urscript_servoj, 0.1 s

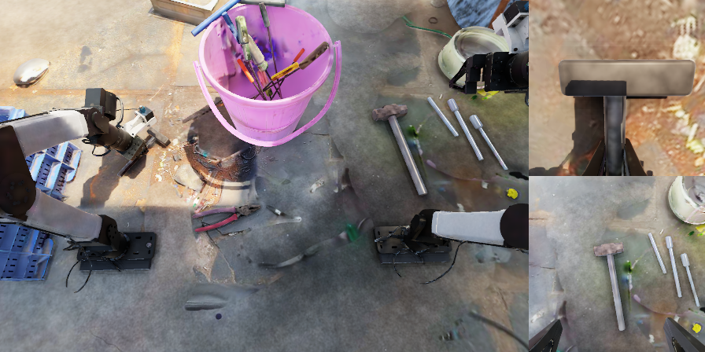R joints -12 77 98 -84 -6 -11, 277 -443 313, 48 1 -88, 1 -100 -1, 95. L joints 1 92 46 -32 9 36, 293 376 14, 20 -16 -97, -60 -80 0, 16. Camera -88 8 745, 36 -1 -93, -2 -100 0
servoj([-0.2151, 1.3393, 1.7174, -1.4615, -0.1117, -0.1956]) # right
rq_move(0) # right
servoj([0.0102, 1.6130, 0.7973, -0.5507, 0.1640, 0.6281]) # left
rq_move(212) # left

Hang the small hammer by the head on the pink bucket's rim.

servoj([-0.0663, 1.2841, 1.6785, -1.4421, -0.0974, 0.0176]) # right
rq_move(94) # right
servoj([0.0090, 1.6117, 0.8045, -0.5695, 0.1653, 0.6266]) # left
rq_move(255) # left
